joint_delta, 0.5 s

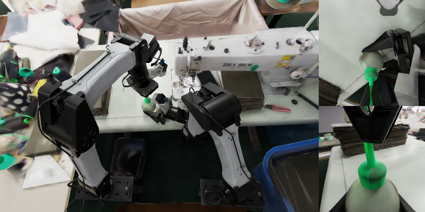R joints 30 133 37 86 -39 -5, 329 80 34, 36 92 -13, 93 -37 -2, 63. L joints -24 111 97 -77 1 19, 332 81 127, -1 -1 -100, -68 -73 2, 5. Camera -1 -27 693, 45 8 -89, 4 -100 -7

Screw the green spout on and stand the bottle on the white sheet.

R500500500500500499493 L501502503498498572495
